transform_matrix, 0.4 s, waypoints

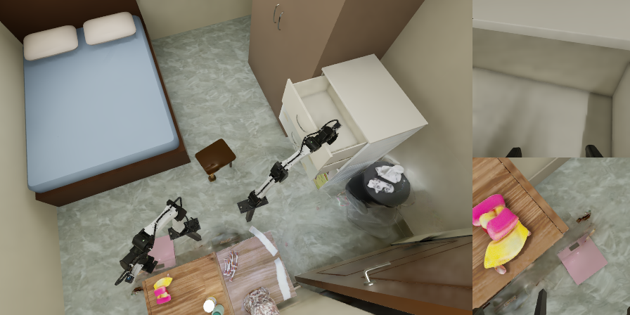R 177 -457 405, 39 -35 -85, -64 -77 2, 94. L -172 849 446, -25 90 -35, 96 27 0, 42. Camera 319 6 1778, -37 14 -92, 35 94 0
right matrix: 0.659 -0.642 0.392 0.177 -0.536 -0.766 -0.354 -0.457 0.527 0.023 -0.849 0.405; gripper: 0.094
left matrix: -0.099 0.962 -0.254 -0.172 0.339 0.273 0.900 0.849 0.935 0.003 -0.353 0.446; gripper: 0.042

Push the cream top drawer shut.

right matrix: 0.660 -0.641 0.392 0.177 -0.535 -0.767 -0.354 -0.457 0.528 0.023 -0.849 0.405
left matrix: -0.054 0.966 -0.252 -0.140 0.194 0.258 0.946 0.774 0.980 0.002 -0.201 0.491; gripper: 0.027
